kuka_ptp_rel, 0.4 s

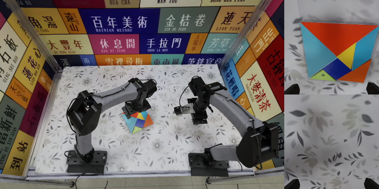R joints 20 78 60 -72 1 -75, 204 -234 117, -1 0 -100, 100 9 -1, 92. L joints -48 107 83 -69 0 -79, 224 67 87, -3 6 -100, 51 -86 -6, 91. Camera -141 35 906, 51 0 -86, 2 -100 1

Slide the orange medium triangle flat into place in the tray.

L: PTP_REL {A1 6.31, A2 -8.28, A3 -7.65, A4 0.50, A5 0.12, A6 6.32}
L: GRIP(91.9)
